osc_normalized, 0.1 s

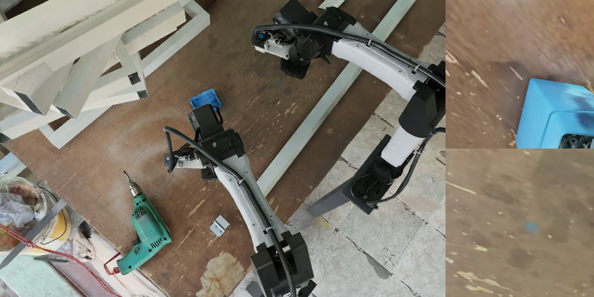R 372 -239 166, 24 0 -97, 32 -94 8, 9. L 363 74 137, 18 -3 -98, 70 -70 15, 58. Camera 182 244 1135, 17 -21 -96, -76 -65 0

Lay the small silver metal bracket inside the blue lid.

[0.000, 0.000, 0.000, 0.000, 0.000, 0.000, 0.82, -0.066, 0.050, -0.001, -0.009, 0.034, 0.107, -0.26]
